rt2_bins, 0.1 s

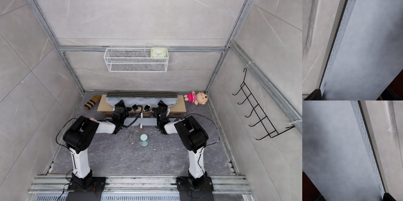R 488 -121 117, 97 1 -24, 23 -35 91, 69. L 492 144 117, 97 0 -25, -23 -35 -91, 70. Camera -125 -53 888, 65 -1 -76, 0 -100 0

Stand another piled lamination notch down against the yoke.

0 129 128 126 127 128 129 67 129 127 126 129 129 128 66
